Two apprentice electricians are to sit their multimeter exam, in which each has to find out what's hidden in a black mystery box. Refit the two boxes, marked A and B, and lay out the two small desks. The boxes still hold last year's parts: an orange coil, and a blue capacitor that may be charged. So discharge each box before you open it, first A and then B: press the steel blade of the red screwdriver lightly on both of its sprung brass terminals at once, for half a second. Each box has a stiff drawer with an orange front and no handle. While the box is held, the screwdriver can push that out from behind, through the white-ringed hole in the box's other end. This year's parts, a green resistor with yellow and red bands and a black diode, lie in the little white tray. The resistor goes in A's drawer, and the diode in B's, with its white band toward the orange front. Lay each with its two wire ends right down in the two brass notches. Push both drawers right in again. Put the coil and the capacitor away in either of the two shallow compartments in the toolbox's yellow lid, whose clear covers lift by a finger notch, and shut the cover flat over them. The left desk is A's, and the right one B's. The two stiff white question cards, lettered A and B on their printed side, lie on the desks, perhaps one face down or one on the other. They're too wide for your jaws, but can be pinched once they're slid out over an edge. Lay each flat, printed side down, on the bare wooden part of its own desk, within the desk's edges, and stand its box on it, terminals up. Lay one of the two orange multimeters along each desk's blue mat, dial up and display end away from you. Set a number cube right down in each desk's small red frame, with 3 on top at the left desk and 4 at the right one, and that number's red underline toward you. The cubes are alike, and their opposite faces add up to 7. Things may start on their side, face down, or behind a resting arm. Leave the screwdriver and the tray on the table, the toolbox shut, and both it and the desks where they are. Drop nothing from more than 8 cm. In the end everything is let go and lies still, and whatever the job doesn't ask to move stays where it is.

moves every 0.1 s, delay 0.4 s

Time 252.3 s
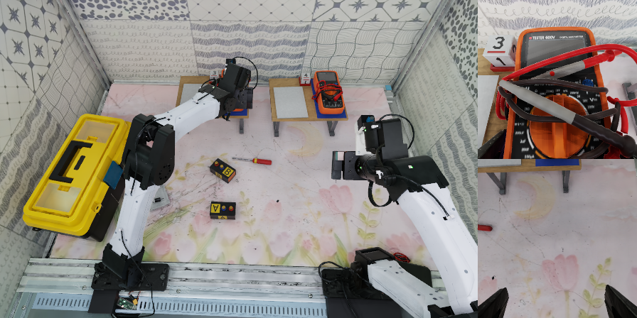C558 R572666349502581558600499498092 L492684428501567575600502497091

L486442456500494496486
L480449437494489494500
L482484425483479490500
L485516423475470486500
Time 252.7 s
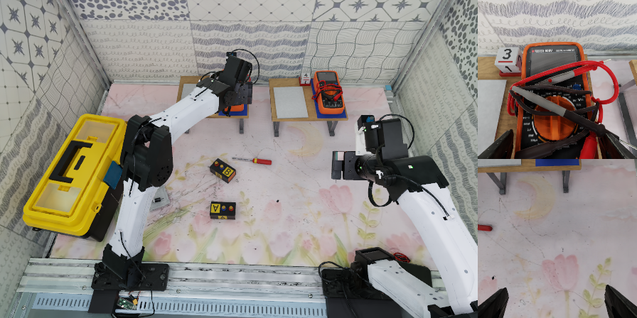C558 R572666349502581558600499498092 L493674426502566575600501497067

L488550425467464485500
L488569425462460484500
L489575427460458483500
L492580427458458483500
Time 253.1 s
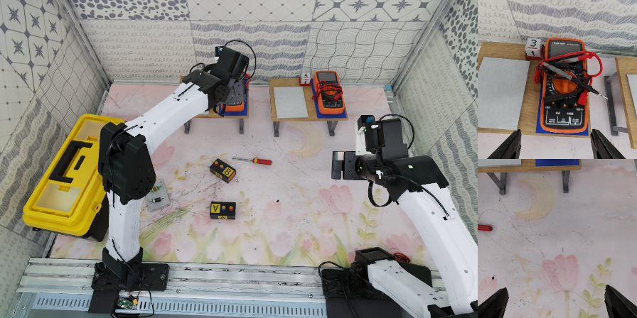C558 R572666349502581558600499498092 L489663408499573568599490511066

L495572432462461485500
L498560438466465486500
L500543452474472488500
L500531464480478490500
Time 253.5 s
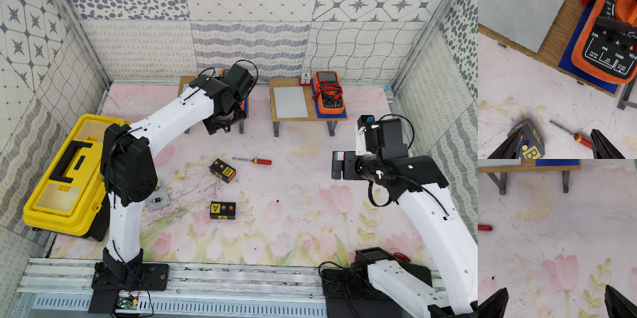C558 R572666349502581558600499498092 L486686386493595531583488555066

L500519477487485494500
L501509487492492497500
L501504493495496499500
L499503494496498500500
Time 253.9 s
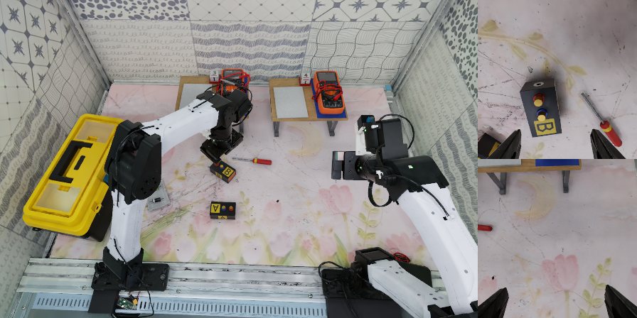C558 R572666349502581558600499498092 L485699373498600507565496576066

L498503495497499501500
L497503495497499501500
L497503496497499501500
L497502496
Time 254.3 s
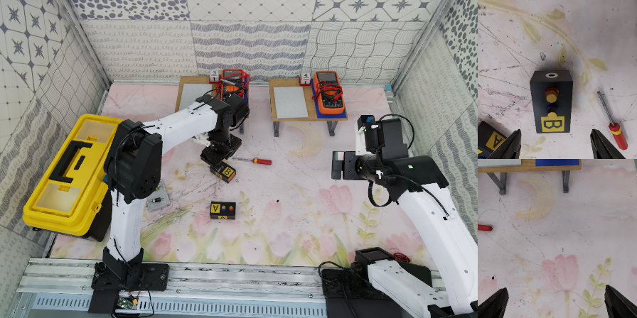C558 R572666349502581558600499498092 L486700371501600502560497580066

L497502496
L498500497
L499499499
hold
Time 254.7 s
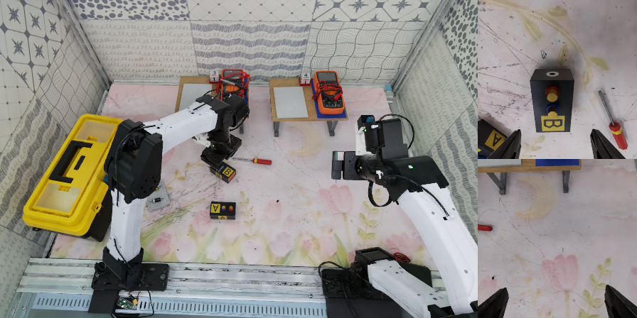C558 R572666349502581558600499498092 L486701370501600501559499581066

hold
hold
hold
L500508503
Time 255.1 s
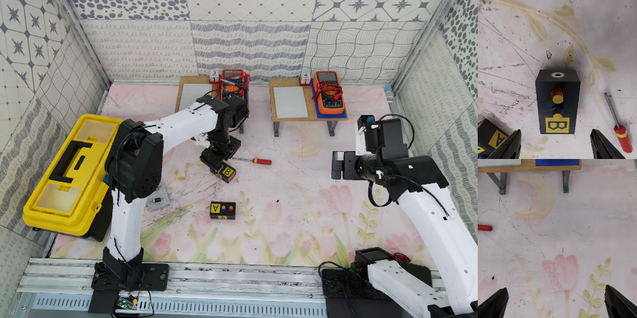C558 R572666349502581558600499498092 L485701370500600499559500581066

L499516505501501500500
L499525505
L499532504
L501532503
L502528504502502499500
L503518504503502499500
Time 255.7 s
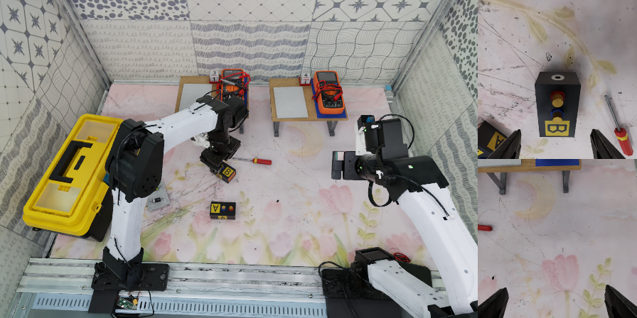C558 R572666349502581558600499498092 L485704370500600499558501581066

L502509504503502499500
L502504504503502499500
L501503503
L500503501
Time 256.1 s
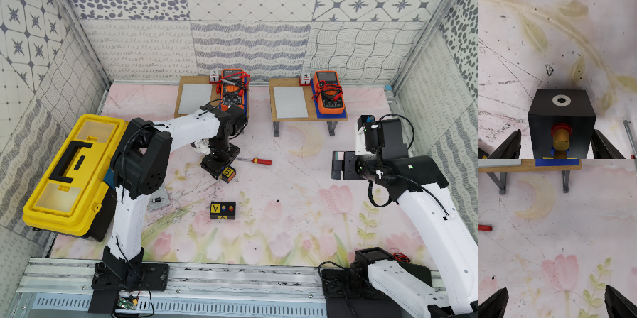C558 R572666349502581558600499498092 L484712370499600498558502581066

L500503500
L499502500
hold
L500499501501501500460
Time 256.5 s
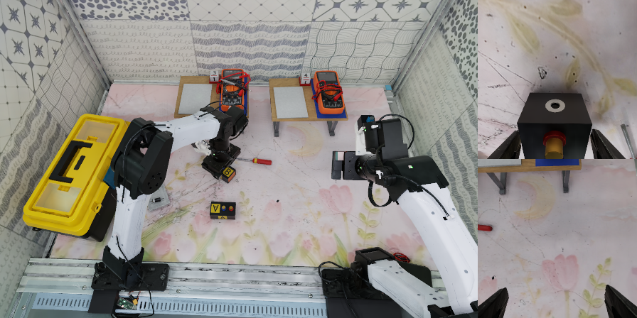C558 R572666349502581558600499498092 L485713371501600500559500581066

L500499501501500500460
L500499501500500500460
L499499501500500500460
L500499501500500500460
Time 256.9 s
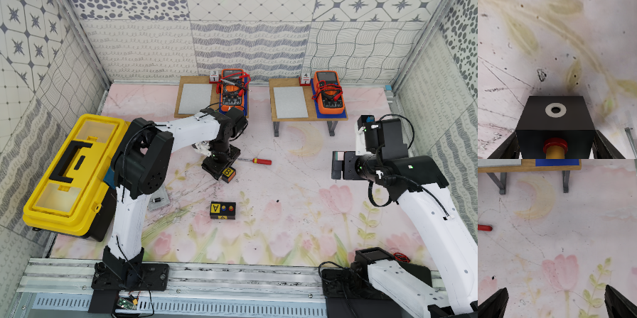C558 R572666349502581558600499498092 L485714371501600500560500580046

L500499501500500500460
hold
hold
hold
